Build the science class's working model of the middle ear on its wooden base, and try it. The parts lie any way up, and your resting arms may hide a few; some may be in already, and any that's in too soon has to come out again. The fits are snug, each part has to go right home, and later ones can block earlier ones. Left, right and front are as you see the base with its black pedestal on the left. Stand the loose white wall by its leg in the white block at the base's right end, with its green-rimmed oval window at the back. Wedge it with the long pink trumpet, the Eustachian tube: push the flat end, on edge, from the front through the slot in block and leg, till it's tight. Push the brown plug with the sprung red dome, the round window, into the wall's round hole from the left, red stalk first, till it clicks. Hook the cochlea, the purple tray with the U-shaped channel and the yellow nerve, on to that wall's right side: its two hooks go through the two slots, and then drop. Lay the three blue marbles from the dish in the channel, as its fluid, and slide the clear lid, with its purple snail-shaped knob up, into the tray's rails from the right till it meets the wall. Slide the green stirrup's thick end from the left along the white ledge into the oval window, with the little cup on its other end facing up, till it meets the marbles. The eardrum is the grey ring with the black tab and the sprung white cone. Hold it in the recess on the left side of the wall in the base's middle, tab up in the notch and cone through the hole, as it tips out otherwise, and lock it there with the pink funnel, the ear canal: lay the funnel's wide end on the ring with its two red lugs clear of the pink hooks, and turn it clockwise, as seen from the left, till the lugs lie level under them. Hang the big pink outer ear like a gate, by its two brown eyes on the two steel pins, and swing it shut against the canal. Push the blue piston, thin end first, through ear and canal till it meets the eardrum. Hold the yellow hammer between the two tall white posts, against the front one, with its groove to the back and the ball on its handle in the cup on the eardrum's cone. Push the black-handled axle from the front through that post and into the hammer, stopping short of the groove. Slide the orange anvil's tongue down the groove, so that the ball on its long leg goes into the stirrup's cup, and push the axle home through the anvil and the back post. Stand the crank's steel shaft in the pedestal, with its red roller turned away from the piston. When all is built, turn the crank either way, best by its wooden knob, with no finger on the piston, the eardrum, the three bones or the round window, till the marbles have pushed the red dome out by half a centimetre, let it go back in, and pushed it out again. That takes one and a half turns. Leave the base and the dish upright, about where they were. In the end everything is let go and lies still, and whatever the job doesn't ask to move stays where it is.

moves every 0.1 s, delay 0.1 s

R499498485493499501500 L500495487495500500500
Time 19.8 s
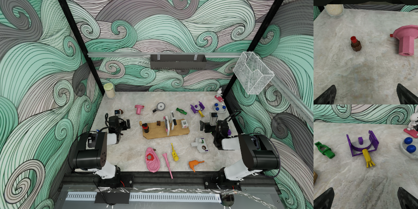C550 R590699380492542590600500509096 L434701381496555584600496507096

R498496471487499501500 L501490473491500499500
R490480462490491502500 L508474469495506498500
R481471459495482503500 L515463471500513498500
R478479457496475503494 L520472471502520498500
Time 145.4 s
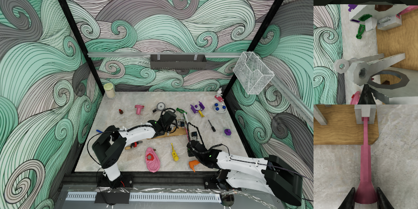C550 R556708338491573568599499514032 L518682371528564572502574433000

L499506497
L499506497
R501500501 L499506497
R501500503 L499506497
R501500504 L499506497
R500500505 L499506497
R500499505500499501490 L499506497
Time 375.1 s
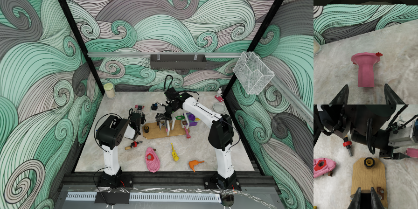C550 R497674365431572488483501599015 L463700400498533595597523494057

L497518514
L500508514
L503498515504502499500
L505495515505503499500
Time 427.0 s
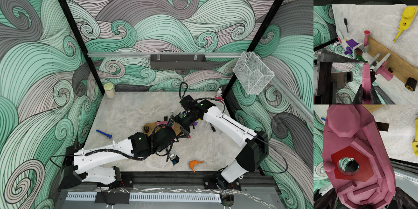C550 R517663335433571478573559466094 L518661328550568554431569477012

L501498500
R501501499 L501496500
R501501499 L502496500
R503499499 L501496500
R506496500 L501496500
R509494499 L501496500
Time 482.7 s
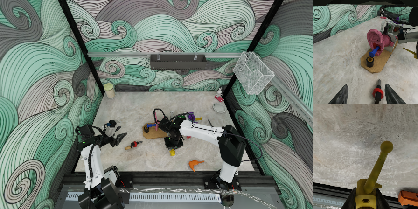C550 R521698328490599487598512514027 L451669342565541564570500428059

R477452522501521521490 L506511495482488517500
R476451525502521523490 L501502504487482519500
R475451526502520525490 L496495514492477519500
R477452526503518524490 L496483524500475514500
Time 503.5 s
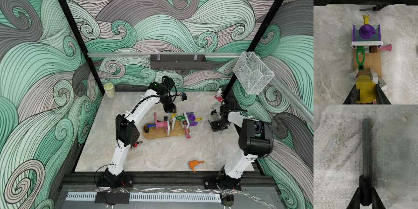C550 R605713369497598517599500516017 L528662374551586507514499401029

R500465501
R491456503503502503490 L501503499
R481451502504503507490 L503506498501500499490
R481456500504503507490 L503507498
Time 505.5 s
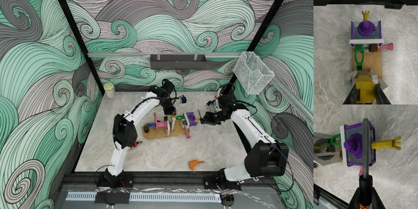C550 R570675361454585527589546508017 L527667373551586508514501401029

R466476487503499520490
R463476488504498521490
R460477487504498523490
R468479489504498519490
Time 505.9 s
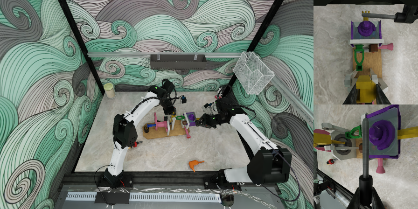C550 R559674355438575524578562506017 L527667373551586508514501401029

R467481488504497520490
R465482487504496521490
R470484488504496517490
R468486487503495517490
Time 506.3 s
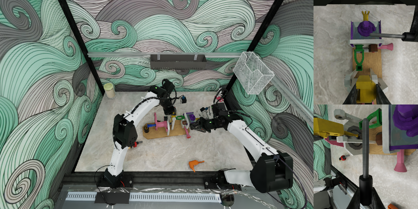C550 R549675349428566519568573505017 L528667373551586508514501401029

R468487489503496517490
R470490488503496516490
R472489489503496515490
R475486494505496513490
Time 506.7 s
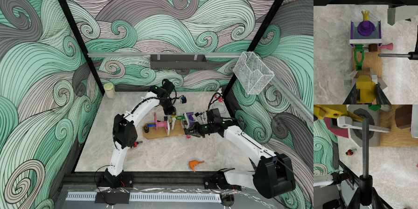C550 R542678344421560515561579503017 L527667373551586508514500401029

R476485495506496512490
R482484497506497510490
R485484498506498509490
R487484499506498508490
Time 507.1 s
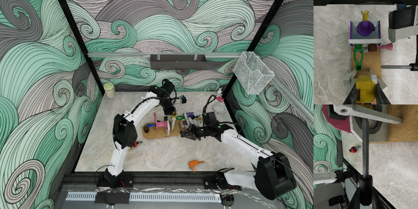C550 R536680341417555512556583502017 L527667373551586507514500401029

R487484499506498507490
R489485499506498507490
R489486499506498506490
R490487499506498506490
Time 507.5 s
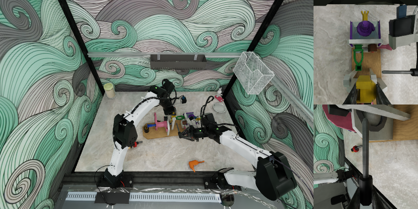C550 R533681340416553511554584502017 L528667373551586507514500401029

R489487499506498506490
R492487501506498505490
R495486503506499504490
R497485504507499504490
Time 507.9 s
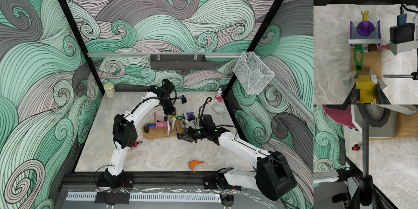C550 R531681339415552510552585502017 L528667373551586507514500401029

R497486504507499504490
R497485504507499504490
R497486503506499504490
R498487502506499503490
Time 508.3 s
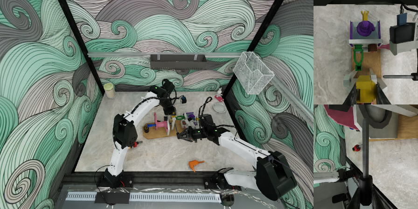C550 R531680339415551511552586503017 L528667373551586507514500401029

R498489501504499503490
R498493500503499502490
R499496500
hold
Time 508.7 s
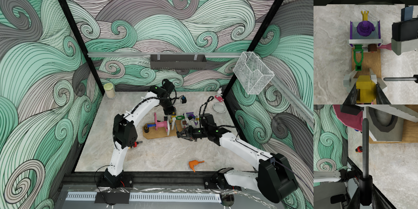C550 R531678340414549513550586507017 L528667373551586507514500401029

hold
hold
hold
L500501500
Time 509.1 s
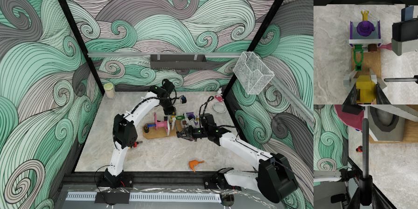C550 R531678340413548512549587507017 L528667373551586507514500401029

L500502500
L500503500
L501503500
L502503501
L502504501
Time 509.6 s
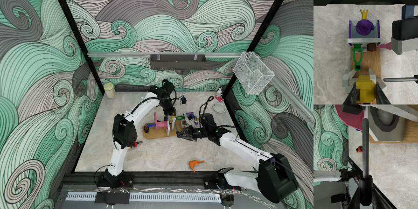C550 R531678340413548512549587507017 L527668372551586507514499401029

L501504502
L501505502
L500504502
L500504502
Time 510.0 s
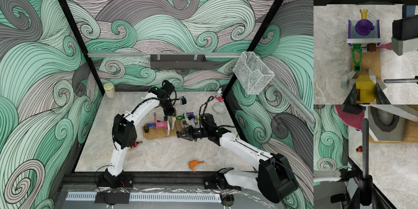C550 R531678340413548512549587507017 L528669372551586507514499401029

L500504501
L500504501
L500504501
L501504501
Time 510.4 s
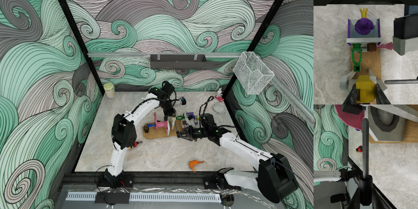C550 R531678340413548512550587507017 L528670372551586507514500401029

L501503501
L500502501
hold
hold
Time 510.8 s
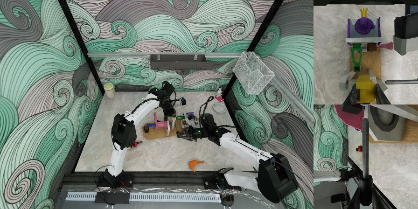C550 R531678339413549512550587507017 L528670372551586507514500401029

hold
hold
R500500504
R500500507 L501501501
R500500509
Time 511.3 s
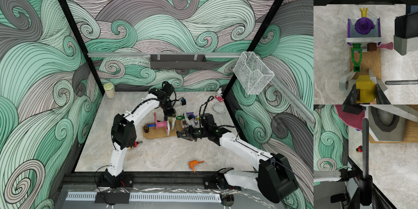C550 R530677340413548512549587508017 L528670372551586507514500401029

R499503509
R499506510
R500507508497500499490
R500506505
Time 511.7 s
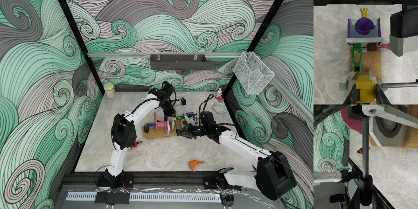C550 R530676343413548513549587509017 L528670372551586507514500401029

R500506503
R500506501
R500507501
R500507501
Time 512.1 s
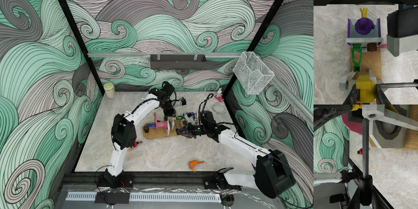C550 R530676343413548513549587509017 L528670372551586507514500401029

R501506501
R501503501
hold
hold
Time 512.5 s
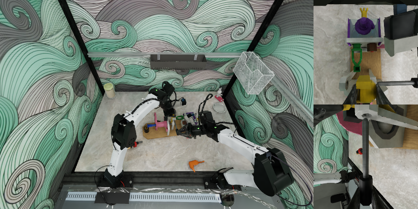C550 R530677343413549512550587507017 L528670372551586507514500401029

hold
hold
hold
R499501499
R499500498500501500490
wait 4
R500501501501502500490 L500501501
R500501503
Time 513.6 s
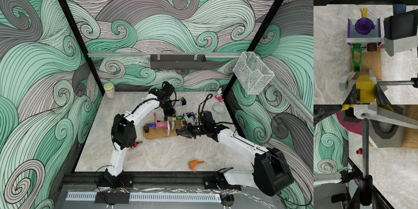C550 R530677344413548512549587506017 L528670372551586507514500401029

R501501506
R501502507501502500490
R501502508
R499502509
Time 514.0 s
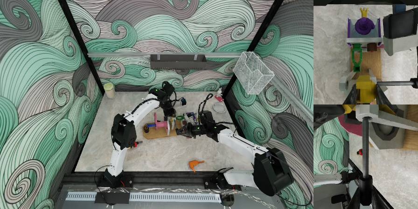C550 R530677344413548513549587507017 L528670372551586507514500401029

R499503508
R500501507
R500499507
R500500507
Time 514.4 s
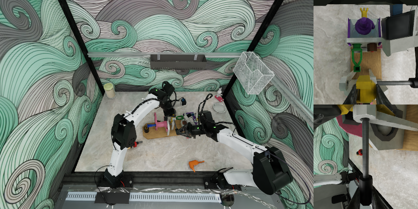C550 R530678344413548512549587506017 L528670372551586507514500401029

R500499507
R500499507
R500500507
R500500507
R500500506
R500500506503502499490
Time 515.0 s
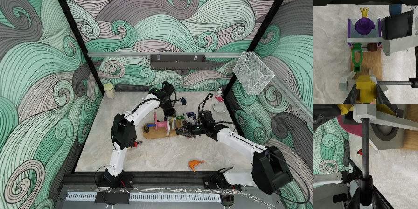C550 R530678344413547511548587506017 L528670372551586507514500401029

R500500506503502499490
R500500507503502499490
R499500506
R499500506
R499500506
R499500506
R500500506
R499500501
R499500497502500499490
R500500493
R502500487
